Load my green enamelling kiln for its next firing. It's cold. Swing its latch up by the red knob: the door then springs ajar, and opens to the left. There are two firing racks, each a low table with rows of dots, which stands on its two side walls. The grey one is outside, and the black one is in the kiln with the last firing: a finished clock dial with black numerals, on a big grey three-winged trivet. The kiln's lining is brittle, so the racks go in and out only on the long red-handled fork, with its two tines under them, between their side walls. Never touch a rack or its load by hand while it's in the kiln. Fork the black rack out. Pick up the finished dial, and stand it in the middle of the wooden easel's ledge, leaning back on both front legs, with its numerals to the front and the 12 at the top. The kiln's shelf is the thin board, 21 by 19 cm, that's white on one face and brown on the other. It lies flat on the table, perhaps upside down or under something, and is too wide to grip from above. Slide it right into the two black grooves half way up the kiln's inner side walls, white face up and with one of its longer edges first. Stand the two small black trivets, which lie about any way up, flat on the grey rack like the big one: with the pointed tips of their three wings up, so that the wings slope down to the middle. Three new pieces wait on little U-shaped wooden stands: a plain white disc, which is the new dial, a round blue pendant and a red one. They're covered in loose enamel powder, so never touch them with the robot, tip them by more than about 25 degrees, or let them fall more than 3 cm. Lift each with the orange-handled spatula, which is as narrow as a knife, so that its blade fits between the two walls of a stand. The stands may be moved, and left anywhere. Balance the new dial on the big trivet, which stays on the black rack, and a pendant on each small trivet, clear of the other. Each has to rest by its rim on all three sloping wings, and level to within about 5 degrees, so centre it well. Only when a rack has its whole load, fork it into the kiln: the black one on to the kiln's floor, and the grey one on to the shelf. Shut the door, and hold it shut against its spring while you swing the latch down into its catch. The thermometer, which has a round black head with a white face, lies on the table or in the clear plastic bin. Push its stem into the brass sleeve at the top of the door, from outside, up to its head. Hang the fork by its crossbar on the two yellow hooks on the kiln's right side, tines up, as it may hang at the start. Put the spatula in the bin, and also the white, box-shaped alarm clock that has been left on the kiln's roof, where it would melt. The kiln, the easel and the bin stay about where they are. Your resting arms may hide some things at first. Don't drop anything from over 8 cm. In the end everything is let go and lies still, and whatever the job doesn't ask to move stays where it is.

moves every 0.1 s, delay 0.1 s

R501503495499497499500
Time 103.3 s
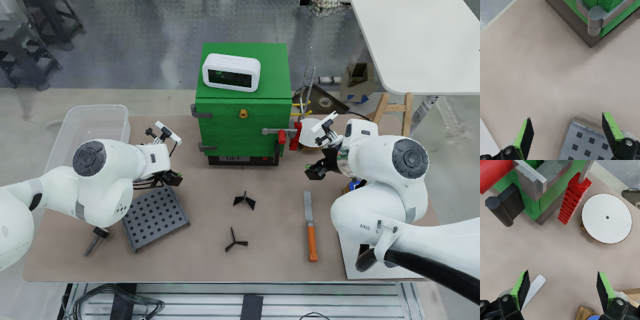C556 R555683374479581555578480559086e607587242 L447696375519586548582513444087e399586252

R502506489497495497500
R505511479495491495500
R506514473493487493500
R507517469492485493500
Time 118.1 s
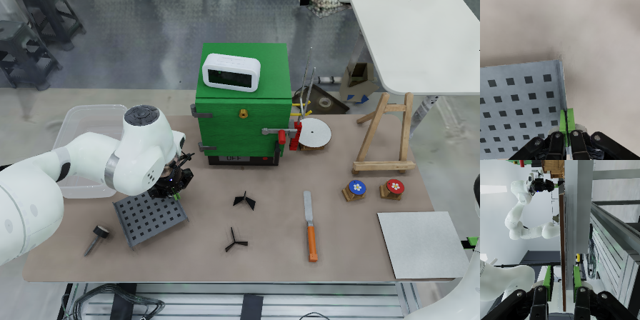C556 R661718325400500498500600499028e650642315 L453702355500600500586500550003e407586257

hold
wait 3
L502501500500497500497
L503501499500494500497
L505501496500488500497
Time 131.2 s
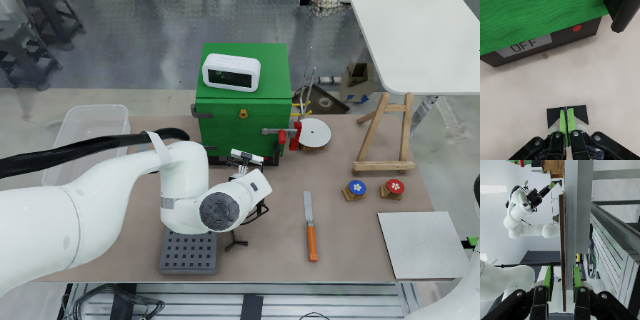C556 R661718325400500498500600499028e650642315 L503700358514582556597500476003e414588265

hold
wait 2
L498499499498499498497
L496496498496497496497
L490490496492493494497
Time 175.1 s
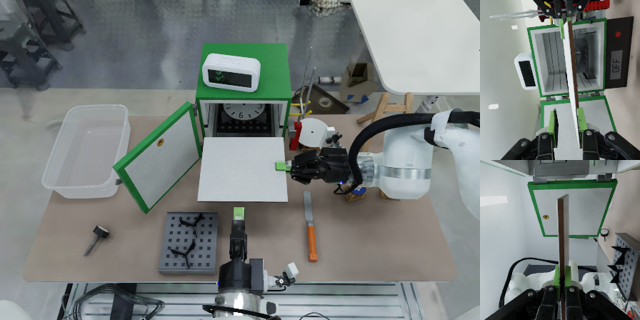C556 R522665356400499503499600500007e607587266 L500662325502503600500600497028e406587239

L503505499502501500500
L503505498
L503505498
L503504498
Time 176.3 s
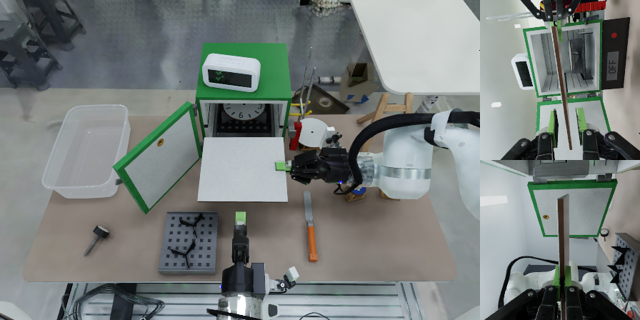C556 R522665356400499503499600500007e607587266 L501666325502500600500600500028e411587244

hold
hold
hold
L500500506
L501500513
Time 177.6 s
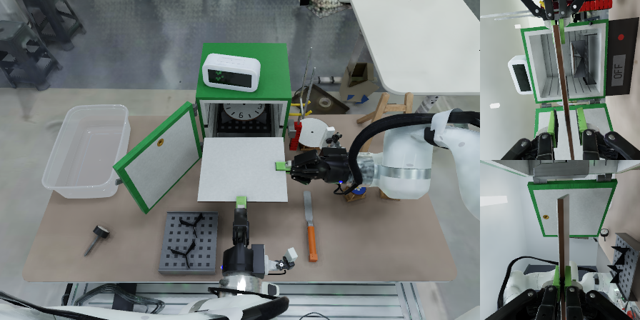C556 R522665356400499503499600500007e607587266 L502665335502500600501600500028e412587247

L501500506
L501500508
L501501509
L501500505500500499472
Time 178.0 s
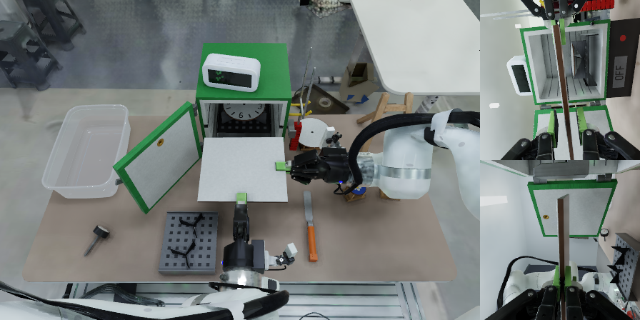C556 R522665356400499503499600500007e607587266 L502665338502500600502600500028e413587248

L501500502500500499472
L501500500500500500475
L501500500500500500485
L501500500500500500493
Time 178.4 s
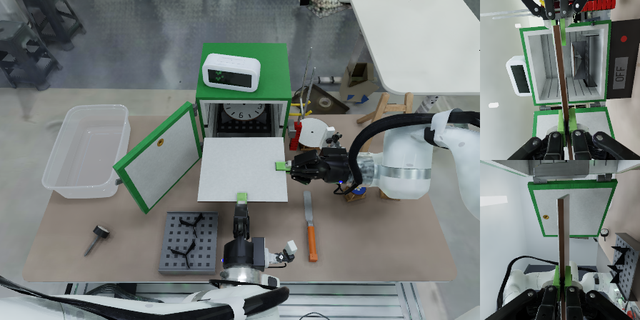C556 R522665356400499503499600500007e607587266 L502665338502500600502600500007e413587249

L501500500500500500493
L501500500500500500493
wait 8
R500500499501501500521
R500500499501501500521
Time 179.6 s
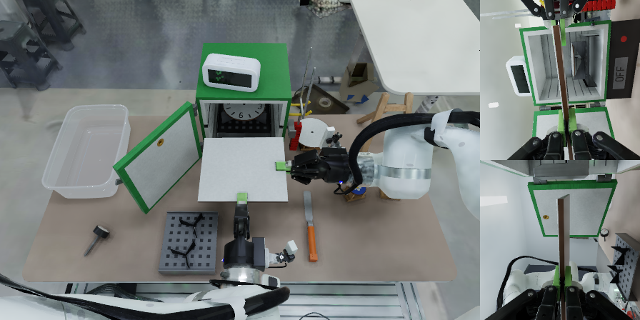C556 R522665356400499503499600501008e607587265 L502666338502500600502600500007e413587249

R500500499500501500520
R501501501500500499511 L497499501
L498499501
hold
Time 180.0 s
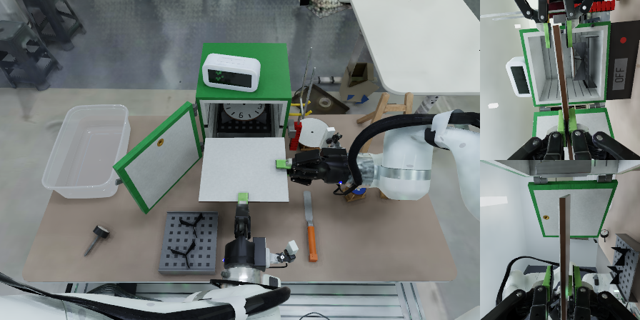C556 R522665356400500503500600501028e608587265 L502666338503500600502600500007e413587249

hold
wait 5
R507500500
R514500499
R519499499
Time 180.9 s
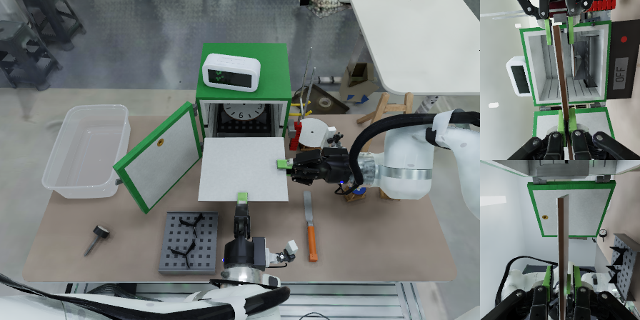C556 R525666356400500503500600501028e608587265 L502665338502500600502600500007e413587249

R517498498
R513499498
R510499498
R508499498
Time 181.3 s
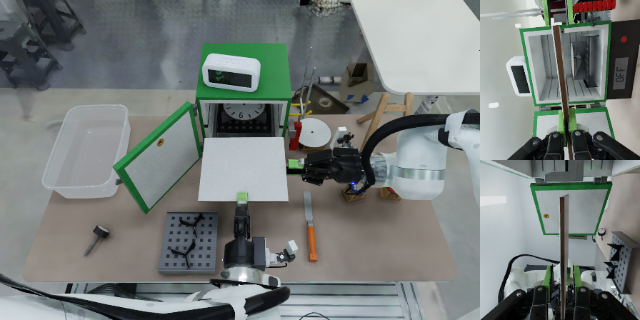C556 R531665356400500503500600501028e610587264 L502665338502500600502600500007e413587249

R508499499
R507499499
R508499499
R508499499
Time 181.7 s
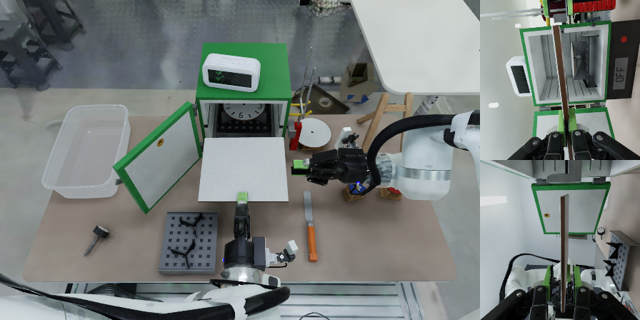C556 R533665356400500503500600501028e610587264 L502665338502500600502600500007e413587249

R505499498
R502499498
hold
hold
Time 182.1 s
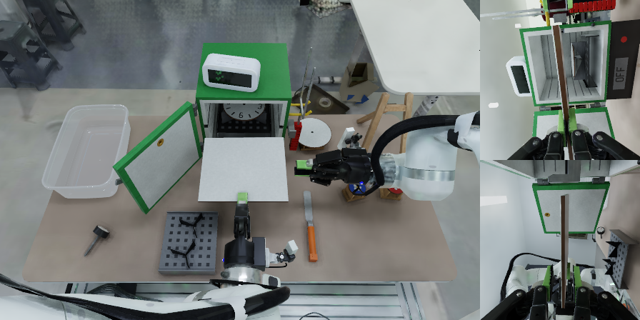C556 R535665355400500503500600501028e611587263 L502665338502500600502600500007e413587249

hold
R503498498503499500512 L498500499500500502493
R506496498506498498512 L497500498500501503493
R513494497511497496509 L498500508
R516492496515496495500 L499500519
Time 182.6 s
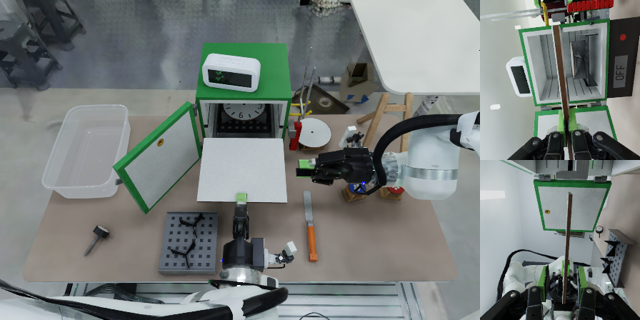C556 R536664355400502501502600508040e612587262 L501665338503500600500600500007e413587248

R517493496516495495500 L501502522
R515495498516494494500 L503503516
R514497502517494494500 L503501505
R513498504517494494500
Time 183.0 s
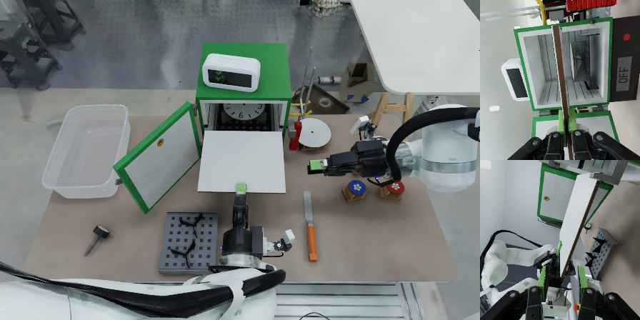C556 R543662354401512494510593535040e614587259 L501666345503500600500600500007e413587251

R512500507517495494500
R510501509517494494500
R509503512517494494500
R509505514517494494500
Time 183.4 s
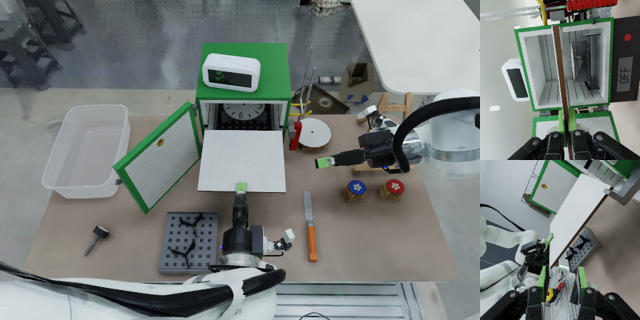C556 R548662357403523491514580559040e614587259 L501666345503500600500600500007e413587251

R508507516517495494500
R507507517517495494500
R505508519517494494500
R504509522517494494500
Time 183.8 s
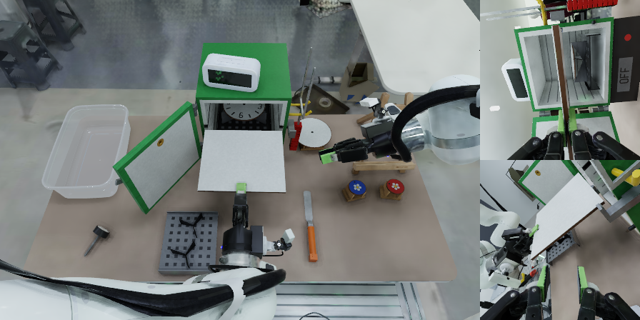C556 R551664364407534491514560578040e612587264 L501666345503500600500600500007e413587251

R503512525517495494500
R502513526517495494500
R500514528517494494500
R499514530517494494500
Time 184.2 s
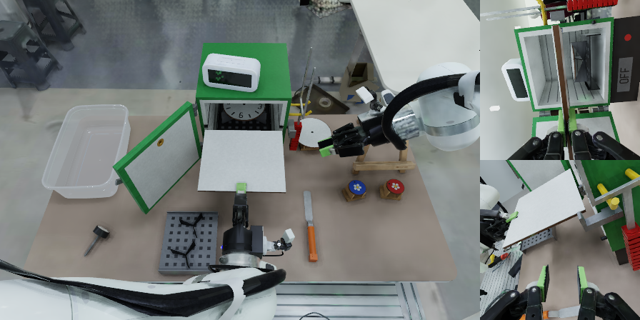C556 R552669374411545494512537592040e607588270 L501666345503500600500600500007e413587251

R499516532516495494500
R498515531514496495500
R497510523510497497500
R497509520508497498500
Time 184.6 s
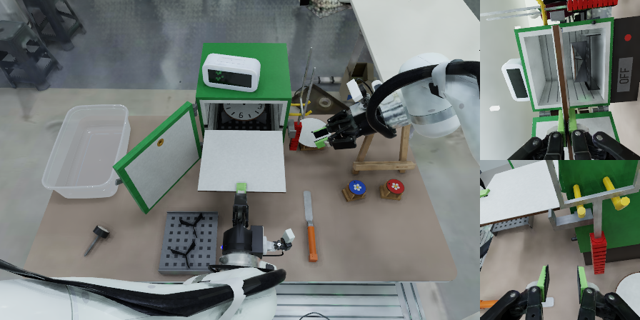C556 R552675386415553497508517598040e602590278 L501666345503500600500600500007e414587251

R498508518508498498500
R498508518507498498500
R497508514505498499500
R498505511504499499500
